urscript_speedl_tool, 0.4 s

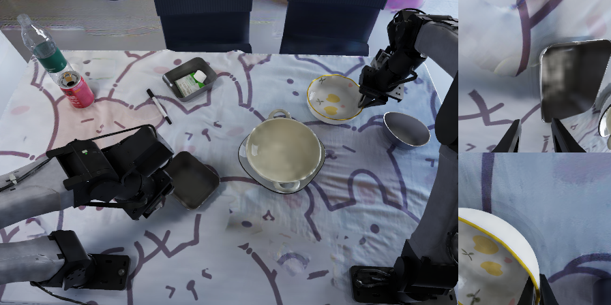R 330 689 498, -21 98 3, 93 21 -29, 6. L -156 646 234, 21 96 18, 67 -28 69, 34. Camera 737, -2 89 46, 100 2 0

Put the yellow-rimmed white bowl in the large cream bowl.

speedl(in_tool([-0.141, -0.096, -0.136, 0.01, 0.00, -0.01]), a=5) # right
rq_move(255) # right
speedl(in_tool([-0.001, 0.001, 0.010, -0.02, 0.00, 0.01]), a=5) # left
rq_move(161) # left
